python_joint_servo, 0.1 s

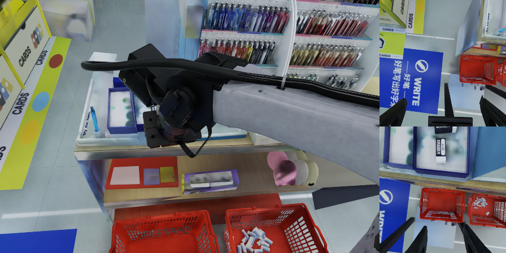R joints 42 106 93 -56 18 35, 354 -61 160, 46 1 -89, 6 -100 2, 43. L joints 13 78 98 -85 6 11, 272 354 304, 45 0 -89, 1 -100 0, 92. Camera 53 -5 553, 62 -21 -76, -20 -97 11
right.servo_j([0.731, 1.846, 1.620, -0.975, 0.319, 0.609])
right.gripper.move(0.043)
left.servo_j([0.218, 1.355, 1.714, -1.486, 0.100, 0.191])
left.gripper.move(0.092)

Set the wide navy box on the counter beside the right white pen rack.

right.servo_j([0.717, 2.086, 1.898, -0.923, 0.342, 0.619])
right.gripper.move(0.026)
